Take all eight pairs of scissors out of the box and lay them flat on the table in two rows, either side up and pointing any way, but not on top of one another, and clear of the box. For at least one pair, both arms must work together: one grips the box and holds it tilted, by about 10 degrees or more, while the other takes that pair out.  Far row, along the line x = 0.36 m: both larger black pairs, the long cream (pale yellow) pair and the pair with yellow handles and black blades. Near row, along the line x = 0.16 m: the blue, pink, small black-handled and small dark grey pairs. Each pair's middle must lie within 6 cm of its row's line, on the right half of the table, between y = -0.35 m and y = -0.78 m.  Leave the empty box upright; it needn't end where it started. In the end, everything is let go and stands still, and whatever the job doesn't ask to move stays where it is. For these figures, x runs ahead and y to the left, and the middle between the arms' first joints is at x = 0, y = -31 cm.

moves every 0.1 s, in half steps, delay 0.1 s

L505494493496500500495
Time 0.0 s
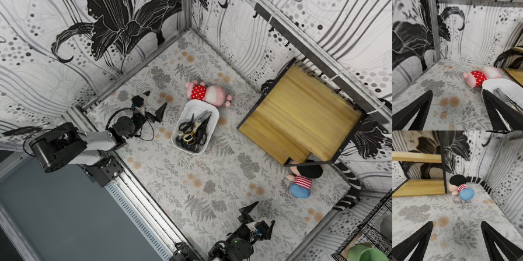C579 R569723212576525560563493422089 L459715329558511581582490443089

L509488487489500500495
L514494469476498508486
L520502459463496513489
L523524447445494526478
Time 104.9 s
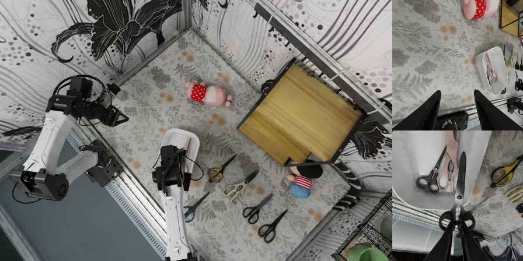C579 R483721240505599486598492483017 L426713307555583507571458444059

R498508499
hold
hold
hold
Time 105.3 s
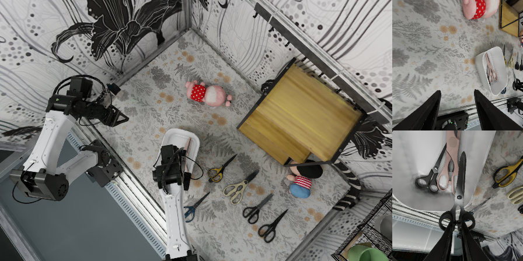C579 R483723240505599485598493483017 L426713307555583507571458444059

hold
R509494488503504503490
R518486477507508505490
R537482450507514505490
R549468435513520505490
R564468413516526504490
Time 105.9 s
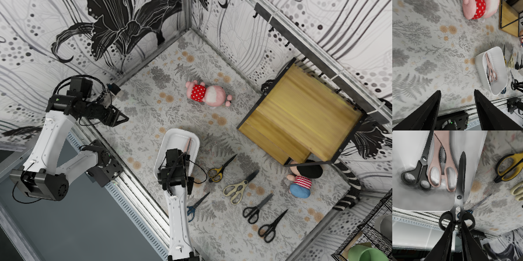C579 R486725234503598481598493479017 L426713307555583507571458444059

R573478400516530504490
R579496391514532503490
R580506392514532503490
R579514395513530501490
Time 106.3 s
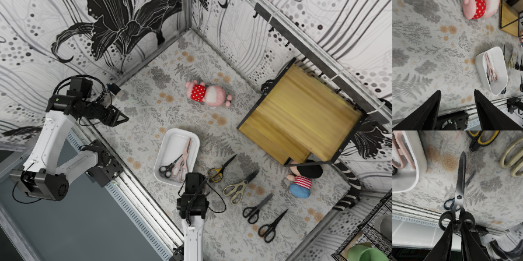C579 R499724214499599483593495463017 L426713307555583507571458444059

R579518395513528501490
R582522394511526498490
R586524389510524495490
R587522390508522495490
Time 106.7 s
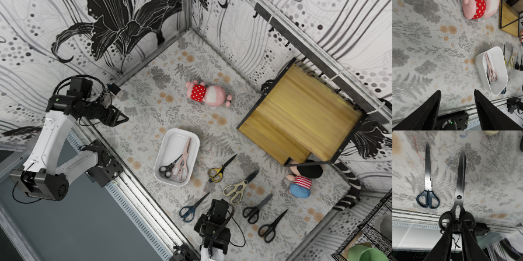C579 R512729194493599486583497444017 L426713307555583507571458444059

R588522388507520494490
R583530397504516495490
R575540405502510494490
R549562435498498499490
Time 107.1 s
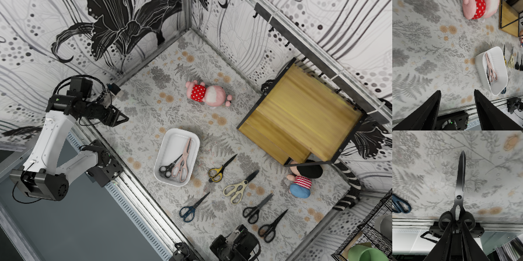C579 R524735175489599489568500427017 L426713307555583507571458444059

R528580461497488503490
R514574486497484503490
R516558498501488496490
R523538507504494489490
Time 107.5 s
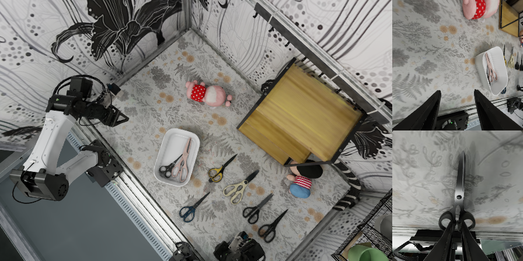C579 R526746167482597486569502427017 L426713307555583507571458444059

R522532511504496489490
R514522508503498493490
R509514504502498494490
R513506505503498493514
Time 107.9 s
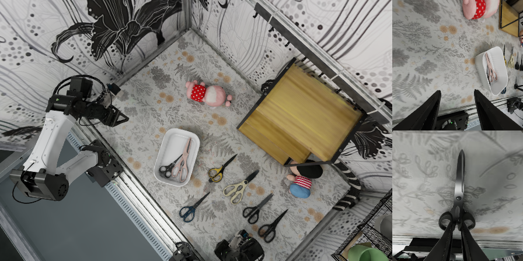C579 R527750168484598487569502428017 L426713307555583507571458444059

R517500506504498489512
R517500506504498489510
R516498504502498490500
R516498504502498490500
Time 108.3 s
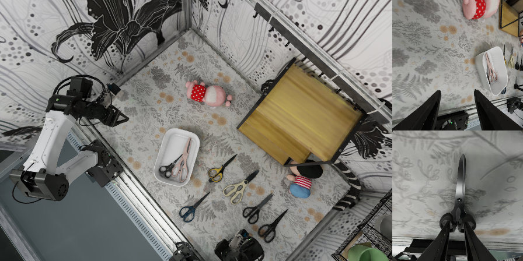C579 R528750168485598489569502428028 L426713307555583507571458444059

R516498504502498490500
R516498504502498490500
R516498504502498490500
R514498503501498492500
R510498502500498494500
R510498502
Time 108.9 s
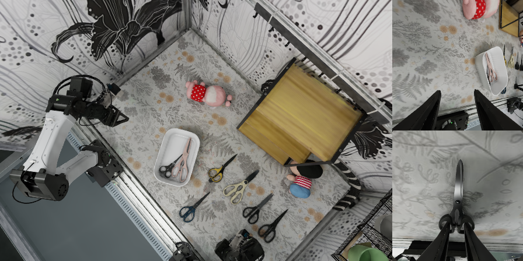C579 R529750168487599489570501428028 L426713307555583507571458444059

R510498502
R510498502
R510498502
R508498501
R508498501
R504498501
R500496500
hold
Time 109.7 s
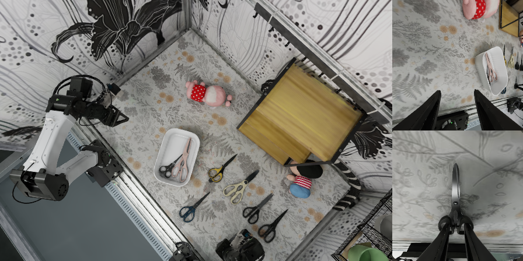C579 R530750169489599489570500428028 L426713307555583507571458444059

hold
hold
R498496499
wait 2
R496498499
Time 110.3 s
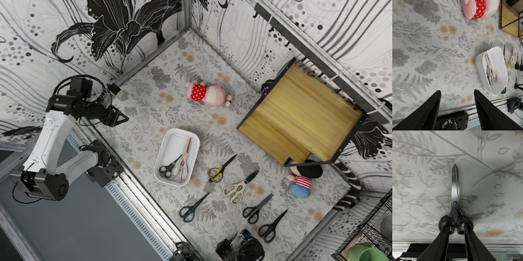C579 R530750169490599489570499429028 L426713307555583507571458444059

R496498499
R503474503503500499500
R509452505504500495500
R508428507
R504416506
R489402500
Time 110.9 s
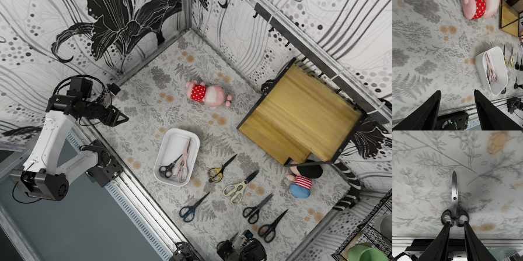C579 R533744170495600492570498429028 L426713307555583507571458444059

R475394497496500509500
R456402526498496510500
R439416553501492509500
R423454599498488510500
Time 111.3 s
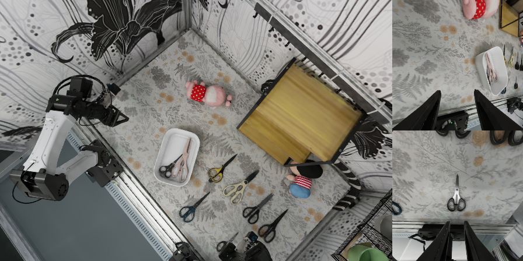C579 R532728174498600493574497432028 L426713307555583507571458444059

R419482632498490512500
R418494651501494509500
R421494656505500504500
R426486658510502497500
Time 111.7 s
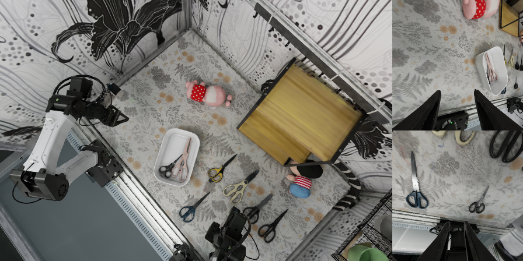C579 R519725194497599490585497447028 L426713307555583507571458444059

R431482662513500494500
R431488662513498494500
R430494659510494495500
R431500651506492496505
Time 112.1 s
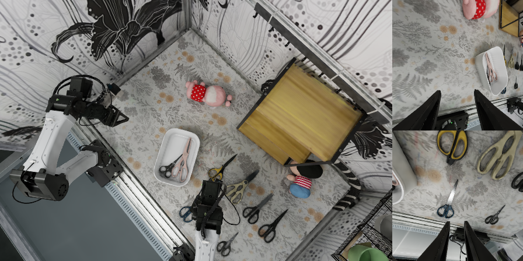C579 R507723219500600495589498455028 L426713307555583507571458444059

R431506640502490494505
R434516637500486494509
R435524636501484492506
R444528624501484492508
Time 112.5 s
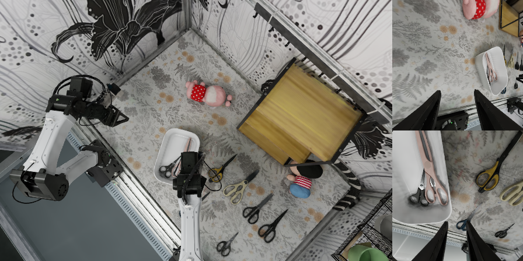C579 R494724245502600500594498465036 L426713307555583507571458444059

R452528608501486492505
R469522576498490493505
R480518552496494494500
R494514521493498495500
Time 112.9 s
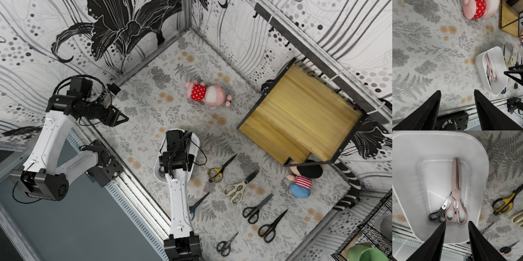C579 R485728264504600504596497473044 L426713307555583507571458444059

R503512503491500495500
R506502496495502496500
R506492500501502498500
R505494504
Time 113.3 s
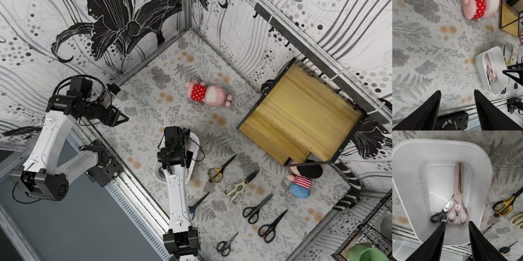C579 R484728265505600503596496473044 L426713307555583507571458444059

R505494504
R505494504
R503494503
R505494504
R505494504
R503494503
R503494503
R503494503
R503494503
R503494503
R503494503
R503494503
R500502504508500497500
R497508507513500494500
R499540508517500489500
R497562514520500486500
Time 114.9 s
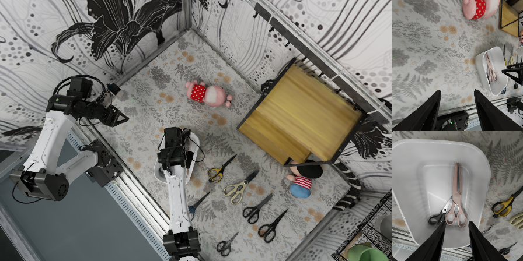C579 R485729265508600505596494473044 L426713307555583507571458444059

R497568518520500486500
R498560527520502488500
R508570524512502492500
R517588517500502494500
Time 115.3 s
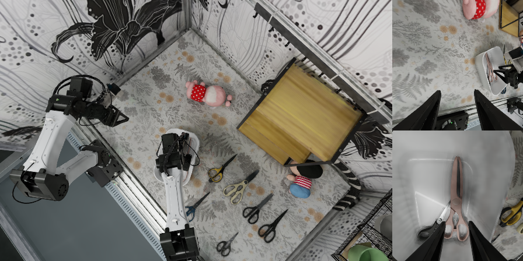C579 R485740264514599509596489474044 L426713307555583507571458444059

R514590508495502496500
R511590500493500497500
R511570494492500499500
R508546495
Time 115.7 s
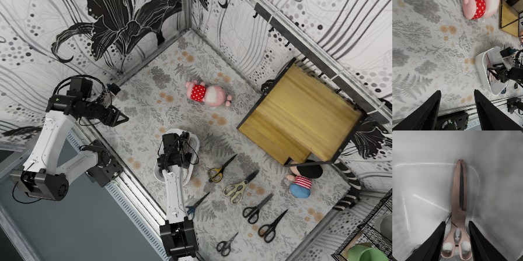C579 R485748266516598511596488474044 L426713307555583507571458444059

R504518500498500499500
R501502503502500501500
hold
hold
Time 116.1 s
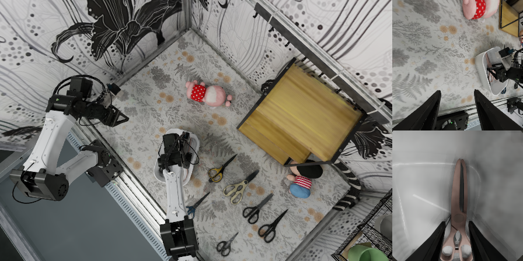C579 R485748267515598511596488474044 L426713307555583507571458444059

R502504501
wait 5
R503504499
R501504496
R501504496
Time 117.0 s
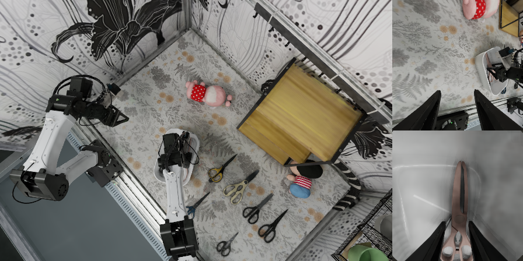C579 R485748267515598512596488473044 L426713307555583507571458444059

R502504494
R502504494
R506510496498502499489
R510516495499502497489
R510516495499502497494
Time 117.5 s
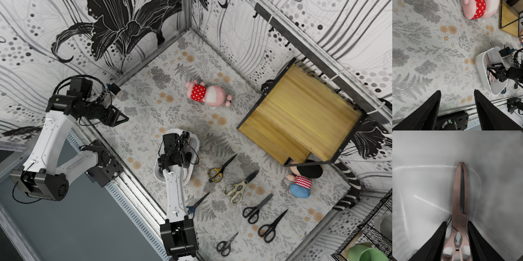C579 R485748268515598512596489473037 L426713307555583507571458444059

R508514495
R508512495499502497467
R508512495499502497467
R507512492498502499476
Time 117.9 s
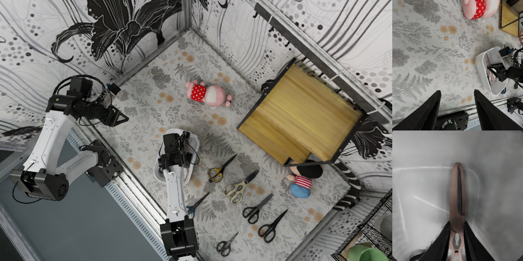C579 R486749268516598513596488473025 L426713307555583507571458444059

R507512494496500499476
R507512494496500499476
R500478494501500498490
R493444495504500500490
R490428492504500501490
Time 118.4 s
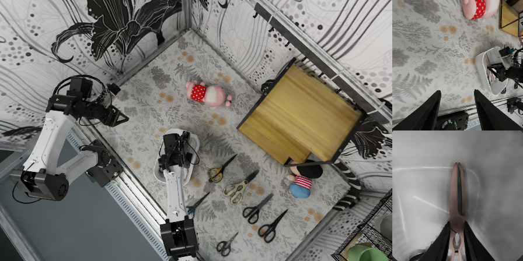C579 R486748268515598513596489473025 L426713307555583507571458444059

R488414491505498504490
R498398493507498505490
R505392491504498506490
R507386488502498505490
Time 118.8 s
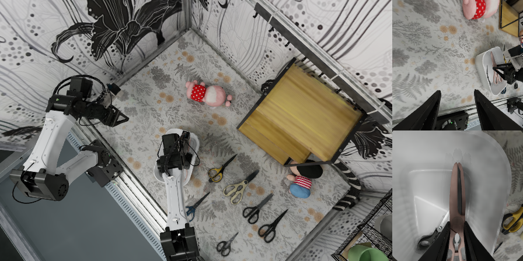C579 R486739267515598515596489473025 L426713307555583507571458444059

R506382483502498507490
R508398479
R505416476
R500446478
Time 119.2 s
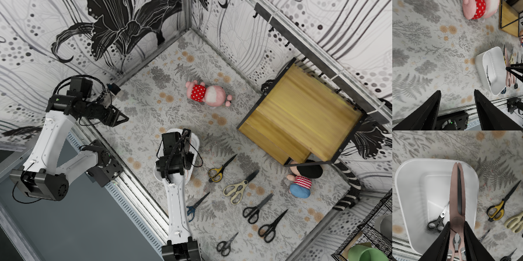C579 R487724267514598517596491473025 L426713307555583507571458444059

R496468483
R494496489495500502490
R493512495495500502490
R492512499
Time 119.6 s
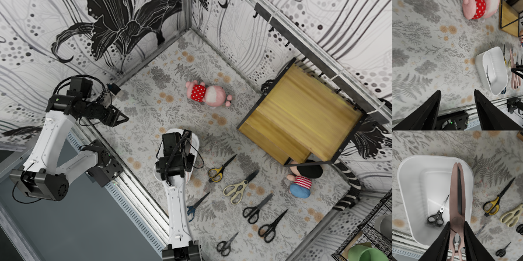C579 R488722264514598515596491473025 L426713307555583507571458444059

R492510499
R492510499
R492510499
R492510499
R492510499
R494510500
R496510500
R498508499
R498506499
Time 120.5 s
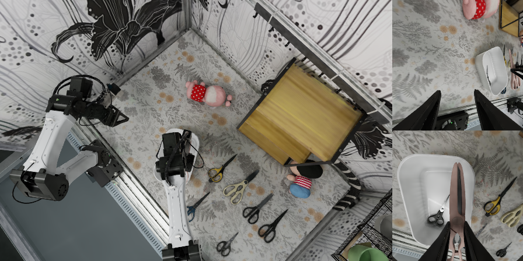C579 R487722264513598514596491473025 L426713307555583507571458444059

hold
hold
R509492488504504500490
R520482476508510501490
R536480441508516501490
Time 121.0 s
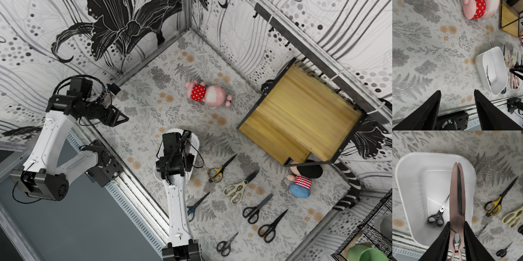C579 R487724263513598512596491473025 L426713307555583507571458444059

R548464420513522501490
R564454396516530502490
R571458384518534505490
R574478374518538505490
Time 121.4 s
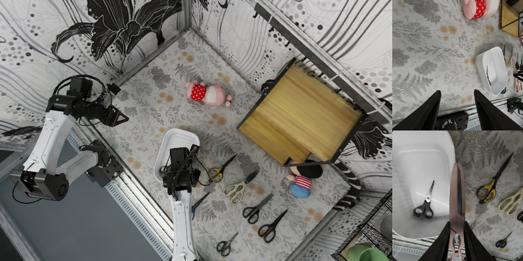C579 R495724247514599510593491464025 L426713307555583507571458444059

R573494372515538506490
R569512372513536505490
R567524376514534503490
R568534378512532502490
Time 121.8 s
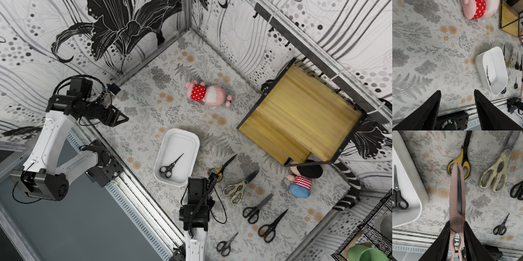C579 R507725223514599509584494446025 L426713307555583507571458444059

R568540378513532501490
R566544390513530501490
R561550397511528500490
R541572428504516501490
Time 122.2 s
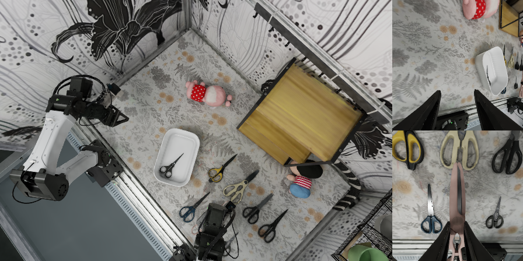C579 R518733201514599508570496428025 L426713307555583507571458444059

R522594453497502503490
R508588484497494501490
R505570504503492499490
R511544517510494495490
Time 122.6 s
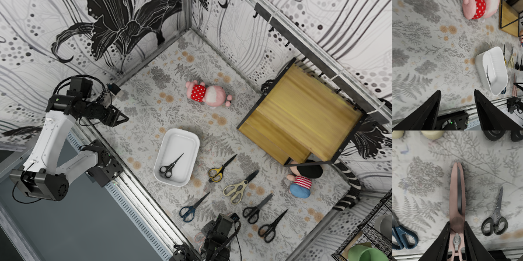C579 R521747190511599502565494425025 L426713307555583507571458444059

R512532520511496494490
R508522512508498495490
R504518506
R505510510508498497514
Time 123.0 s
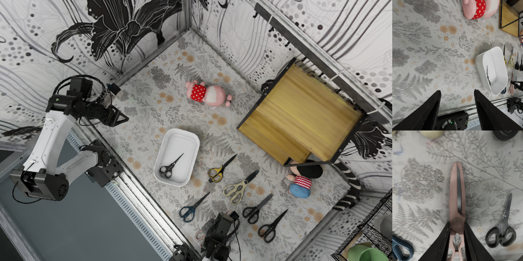C579 R522750192513599504566495425025 L426713307555583507571458444059

R507502516510498495512
R507502516510498495511
R503500508506498496500
hold
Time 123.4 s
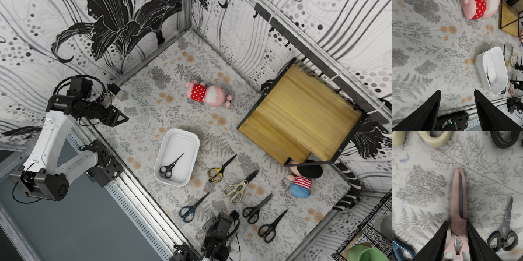C579 R523750193514599507566496425037 L426713307555583507571458444059

hold
hold
hold
hold
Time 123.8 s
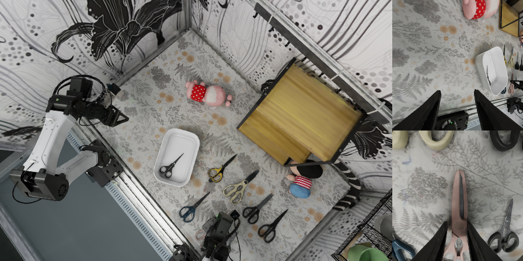C579 R523750194514599508566497425037 L426713307555583507571458444059

hold
hold
hold
hold
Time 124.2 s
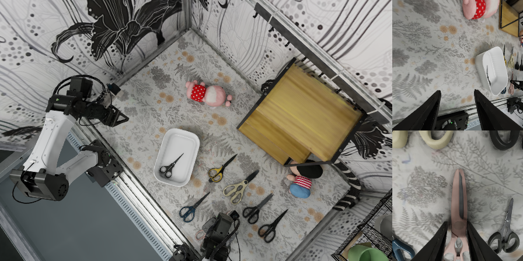C579 R523750193515599509566497425037 L426713307555583507571458444059

hold
R500474504503500499500
R500448511504500500500
R499428508
R498420506
R494412498
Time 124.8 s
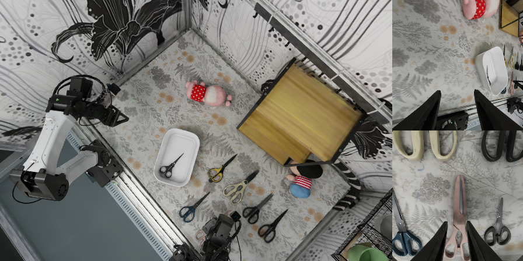C579 R523743195517598513566499425037 L426713307555583507571458444059

R492406488494500504500
R475416503486500509500
R459432518478500513500
R429456550476498518500
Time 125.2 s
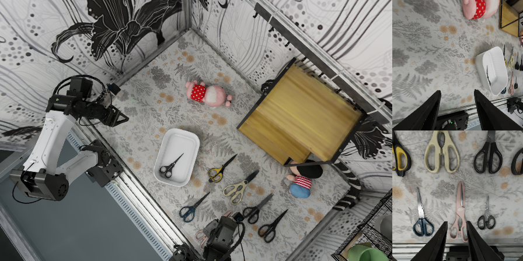C579 R523729198516598514567499426037 L426713307555583507571458444059

R412472573478500519500
R401478590484504520500
R398480602486508518500
R399486607489510517500
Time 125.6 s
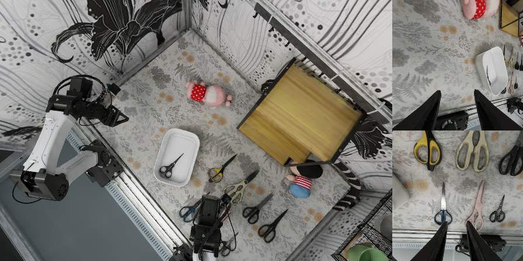C579 R510724212509599506573497432037 L426713307555583507571458444059

R398490609489510517500
R397500606489508517500
R397506606486508518500
R398516602485506518500
